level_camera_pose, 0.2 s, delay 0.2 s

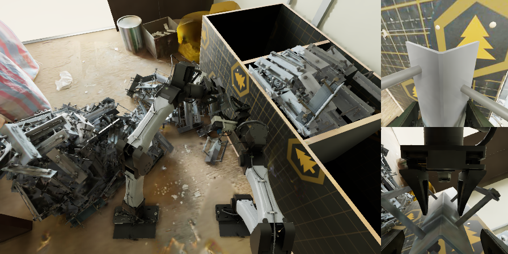R 148 593 498, -45 -16 88, 36 -93 2, 90. L 123 585 553, 91 36 22, 37 -93 2, 56. Camera 964, 1 83 56, 100 -1 0
R537648375455484588536407502090 L531646388591536522537407502056

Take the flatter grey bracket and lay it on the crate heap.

R536648375454485588536407502050 L531646388591536522537407502015
